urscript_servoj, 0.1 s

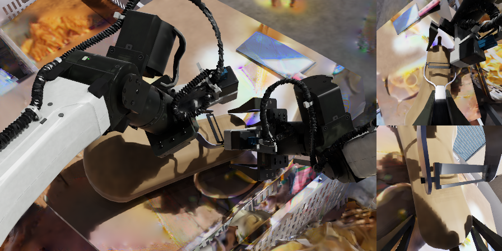R joints 21 131 71 30 -39 -59, 469 -16 36, 40 83 -39, 80 -11 58, 94. L joints -29 115 103 -52 6 45, 421 58 154, 33 -31 -89, -92 -30 -24, 18. Camera 17 2 702, 60 8 -80, -6 -99 -15
servoj([0.3678, 2.2875, 1.2330, 0.5293, -0.6806, -1.0326]) # right
rq_move(0) # right
servoj([-0.5032, 2.0067, 1.8040, -0.9110, 0.1134, 0.7852]) # left
rq_move(207) # left

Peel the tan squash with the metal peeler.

servoj([0.3763, 2.2916, 1.2392, 0.5628, -0.6703, -1.0334]) # right
servoj([-0.5030, 1.9989, 1.8021, -0.9012, 0.0970, 0.7675]) # left
rq_move(255) # left
